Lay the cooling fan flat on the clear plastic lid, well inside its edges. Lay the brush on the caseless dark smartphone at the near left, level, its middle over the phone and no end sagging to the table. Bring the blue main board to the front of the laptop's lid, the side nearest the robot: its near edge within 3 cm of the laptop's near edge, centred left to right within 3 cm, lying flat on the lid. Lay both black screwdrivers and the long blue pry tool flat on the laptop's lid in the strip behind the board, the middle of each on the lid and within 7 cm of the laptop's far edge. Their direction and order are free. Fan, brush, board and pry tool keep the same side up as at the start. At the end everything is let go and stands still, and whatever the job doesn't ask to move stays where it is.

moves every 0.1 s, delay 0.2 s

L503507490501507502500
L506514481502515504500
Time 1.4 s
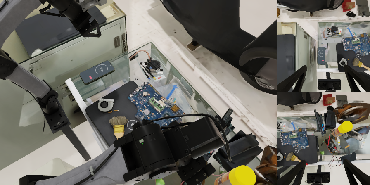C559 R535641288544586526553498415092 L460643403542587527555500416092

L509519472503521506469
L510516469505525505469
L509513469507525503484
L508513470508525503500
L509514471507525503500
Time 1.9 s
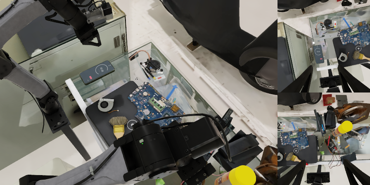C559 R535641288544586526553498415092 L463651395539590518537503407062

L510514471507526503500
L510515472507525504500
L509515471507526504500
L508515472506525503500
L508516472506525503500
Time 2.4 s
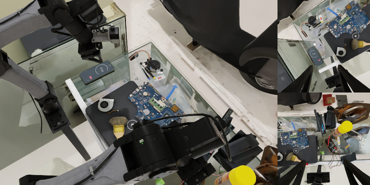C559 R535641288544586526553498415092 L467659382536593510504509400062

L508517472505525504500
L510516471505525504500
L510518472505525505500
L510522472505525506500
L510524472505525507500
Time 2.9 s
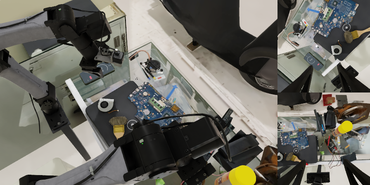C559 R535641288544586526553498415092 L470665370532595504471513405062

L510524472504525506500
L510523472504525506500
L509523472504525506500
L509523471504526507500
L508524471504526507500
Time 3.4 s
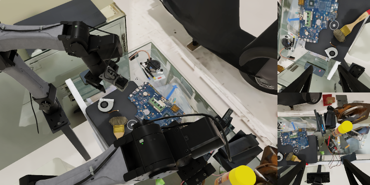C559 R535641288544586526553498415092 L473673359525597499444513418062

L508524471504526507500
L508523471504526507500
L507523471504526507500
L508522471504526507500
L509518472504525506500
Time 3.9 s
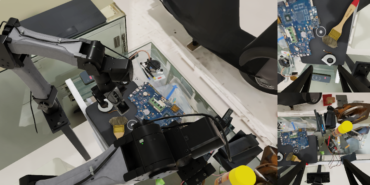C559 R535641288544586526553498415092 L478684346513599497418509444062

L510513475503523504500
L509509479502519503500
L507506483502516503500
L505505486502514503500
L503505488502512503500
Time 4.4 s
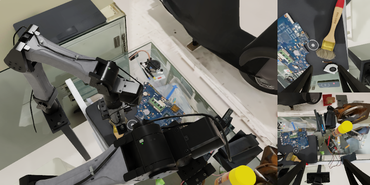C559 R535641288544586526553498415092 L481691337506600498406505467062

L501504490501510503500
L501504490501509503500
L501501493501507502500
L501502492501507502500
L501502492501507502500
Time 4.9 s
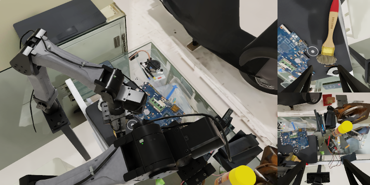C559 R535641288544586526553498415092 L482694332503600499402503480062

L501503491501508503500
L500502493501506503500
L499500495501504502500
L498499497501503502500
L498498498501503502500
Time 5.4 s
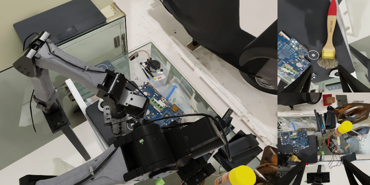C559 R535641288544586526553498415092 L483696330502600500401502486062

L498498498500503502500
L497499498500502502500
L496500499
L495500499
L495500500
L495500500
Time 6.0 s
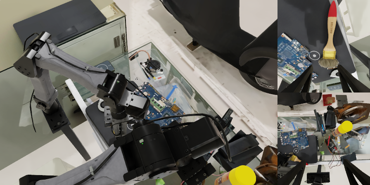C559 R535641288544586526553498415092 L484695330502600500401502488062

L494500501
L495500501
L497500500
L498500500
hold
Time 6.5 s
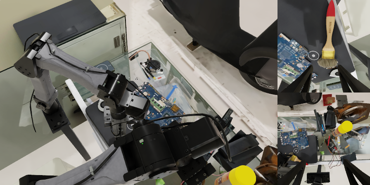C559 R535641288544586526553498415092 L483695330501600500401501488062

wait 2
L496503497500501500500
L492505495500502500500
L492515495
L493523498
L499519499
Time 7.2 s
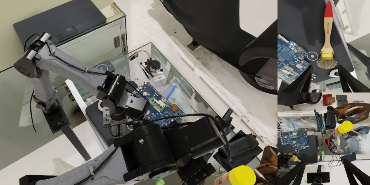C559 R535641288544586526553498415092 L482696329499600501401499490062

L506518498498499495500
L509518497498499495500
L507519497498499495500
L507518497498499496500
L507514497498499496500
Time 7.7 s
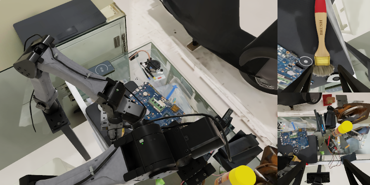C559 R535641288544586526553498415092 L479703329497600502400497491062

L507513497499499497500
L506514497499499497500
L504516498
L503516499
L504515498
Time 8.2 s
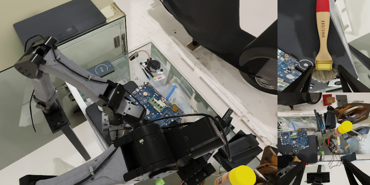C559 R535641288544586526553498415092 L480706329498600501400498491062

L505512498
L505510498
L504508499
L503508499
L502506499
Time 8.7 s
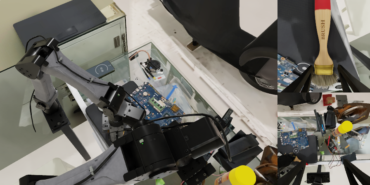C559 R535641288544586526553498415092 L480708329499600501400499491062

L503503499
L502501499
hold
hold
hold
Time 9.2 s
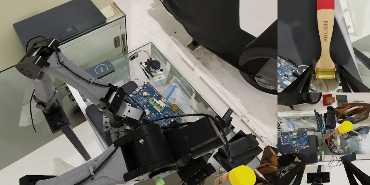C559 R535641288544586526553498415092 L481710328501600500400501490062

hold
L499500501500500501470
L499500501500500501470
L499500501500500501484
L499500501500500501489
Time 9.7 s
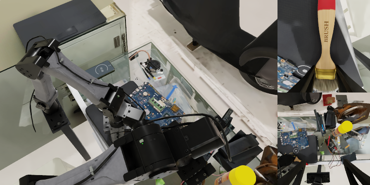C559 R535641288544586526553498415092 L481710328501600500401501490048

L499500501500500501489
L499500501500500501489
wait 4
L499488500
L499476500
L497465505
L495458509
L490463514500493499490
L489467519499486498490
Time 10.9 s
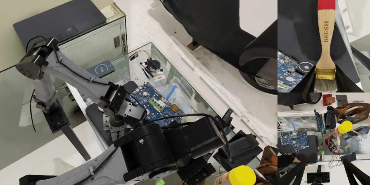C559 R535641288544586526553498415092 L481706328499600501401499490043

L489472523499480496490
L487479526499476497490
L483486529499473498490
L481489531500472498490
L481490531500472498490
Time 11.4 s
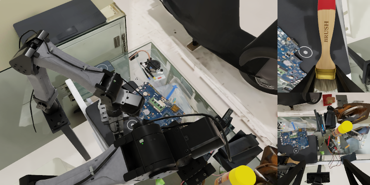C559 R535641288544586526553498415092 L478700336499600501404499473043

L482490530499473497490
L483490530500473497490
L483491530500473496490
L483492529500473496490
L483492530500473496490
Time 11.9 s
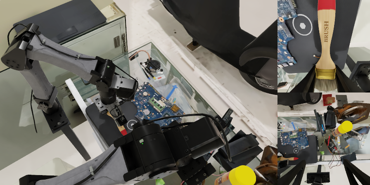C559 R535641288544586526553498415092 L471700348497600501418498442043

L485492530500473496490
L485493529500473496490
L485493529500473496490
L484494528501474496490
L485493528501474496490
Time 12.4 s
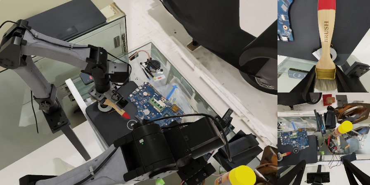C559 R535641288544586526553498415092 L465700360496600501442498418043

L485494528501474496490
L485494529501474496490
L484495529501474496490
L484494529502474496490
L485494528502475496490
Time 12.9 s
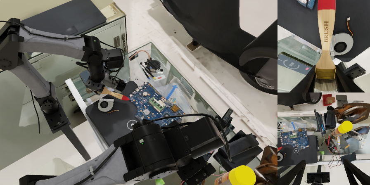C559 R535641288544586526553498415092 L459701372496600500473499404043

L486494528502475496490
L485495529502475496490
L485496529502475496490
L486496529503475496490
L487496528503475496490
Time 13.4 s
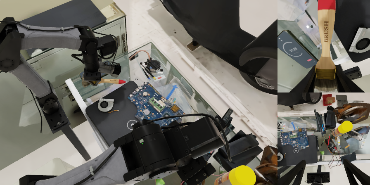C559 R535641288544586526553498415092 L453701384496600499506499400043

L489497528503475496490
L491499528503474496490
L493500527504474496490
L496504526504478496490
L498507527505482496490
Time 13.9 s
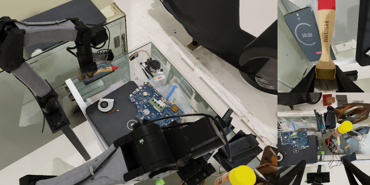C559 R535641288544586526553498415092 L446701394496600497538499407043

L501513522505488496490
L503517516505493496490
L504517512504497496490
L504514511505498496490
L505511512505498496490
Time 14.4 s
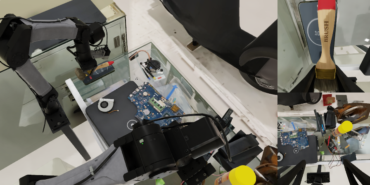C559 R535641288544586526553498415092 L443707399496600497553499415043

L505509510505498496490
L505509510505498496490
L504507509505498496490
L504506508504498497490
L504506509504498497490
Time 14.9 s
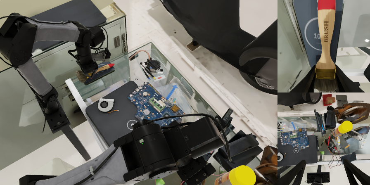C559 R535641288544586526553498415092 L443712400496600497553499415043

L504505508504498497490
L503503508504498497490
L502502507504498497490
L502501506503498498490
L501501506503498498490
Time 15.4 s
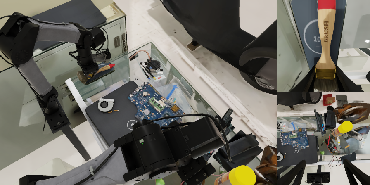C559 R535641288544586526553498415092 L444713400497600498553500415043

L501500505503498498490
L501500505503499498490
L501499504
L500499503
L500498502
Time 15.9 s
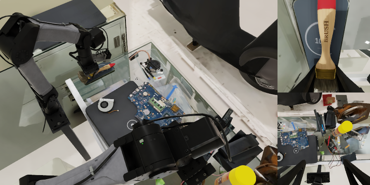C559 R535641288544586526553498415092 L444714401499600499554500416043

L500498502
L500498501
L500498501
L500498501
L501498501
L501498501
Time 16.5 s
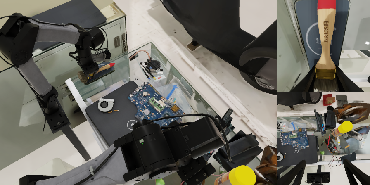C559 R535641288544586526553498415092 L444714401499600500554500416043

L501498501
L501498501
L501498501
L500499501
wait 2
L500499501500500500517
L500499501500500500517
L501499501500500500513
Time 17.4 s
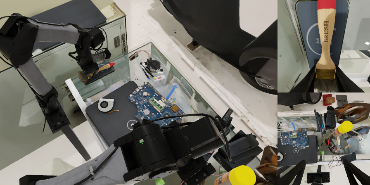C559 R535641288544586526553498415092 L444714402500600500554501416043

hold
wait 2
L501488501
L501477501
L501465495
L500460487
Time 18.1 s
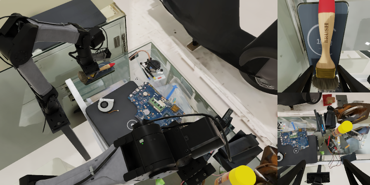C559 R535641288544586526553498415092 L445714402500600501554501416059

L501469472496506503500
L504479461495513504500
L507491451495518505523
L510497450496519504523
L507500459497515504512
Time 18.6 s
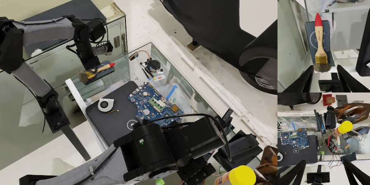C559 R535641288544586526553498415092 L449700400504600505550502414059

L505504459497513504500
L504506457496513505500
L502507460497513505500
L503506460497513505500
L504506459498514504500
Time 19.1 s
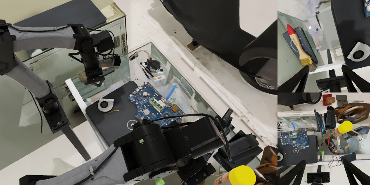C559 R535641288544586526553498415092 L457698383506600504525502403081

L503506462498512504500
L502506465498511504500
L502506471499509504500
L503506473499509504500
L501506481499506504500
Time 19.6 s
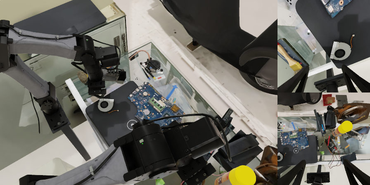C559 R535641288544586526553498415092 L462698369506600502507502400081

L502506485499505504500
L503506487499505504500
L504505486500505503500
L504504487500505503500
L504504489500504502500
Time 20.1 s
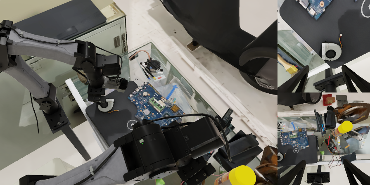C559 R535641288544586526553498415092 L463698362506600501498501400081

L505504490500504502500
L505504489500504503500
L506504489499504502500
L505504492499503502500
L502505495
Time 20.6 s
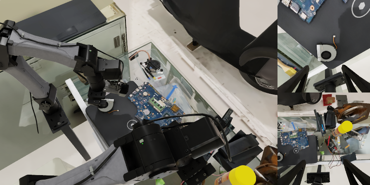C559 R535641288544586526553498415092 L464698359505600501493501400081

L502505496
L502505496
L502505496
L502505496
L503504497
L503502498
L503500499
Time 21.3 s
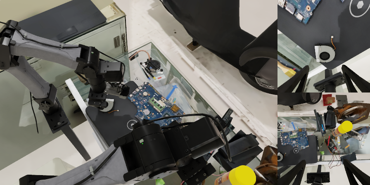C559 R535641288544586526553498415092 L465699358504600501491501400081

L502499499
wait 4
L501506499500499500500
L502511500500497500500
L502518500
L499522500
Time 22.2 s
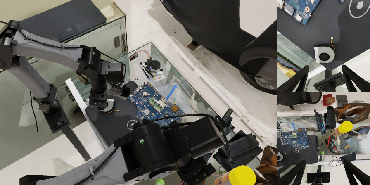C559 R535641288544586526553498415092 L466699357504600501491501400081

L495524500
L494520500
L495517501
L495516501
L494517501
